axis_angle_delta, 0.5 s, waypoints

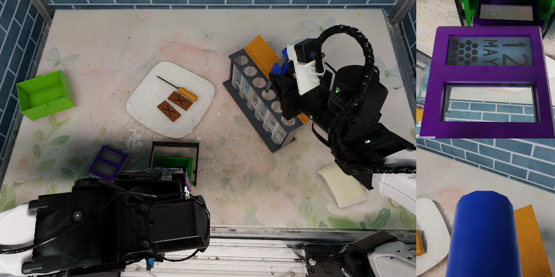R 360 -130 217, 81 50 -32, 53 -85 2, 25. L 136 97 219, 62 -7 -78, 2 100 -7, 60. Camera 14 -2 709, 38 3 -93, 3 -100 -3

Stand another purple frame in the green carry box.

right position: 0.0 0.0 0.1; rotation: -0.11 0.73 -0.68 0.2; gripper: 2.5
left position: 0.6 1.1 -2.0; rotation: 0.72 -0.69 -0.03 4.7; gripper: 1.9
